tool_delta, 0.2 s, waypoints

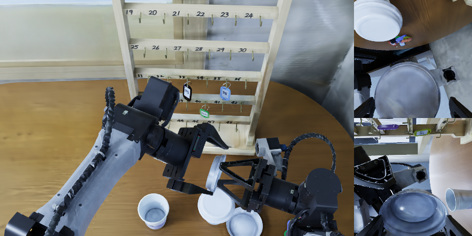R 82 762 321, -94 1 35, 0 100 -2, 79. L 62 746 330, 79 61 -13, 35 -27 90, 93. Camera 947, -1 86 51, 100 2 0

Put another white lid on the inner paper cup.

R501500500500501500496 L509496515501503497501
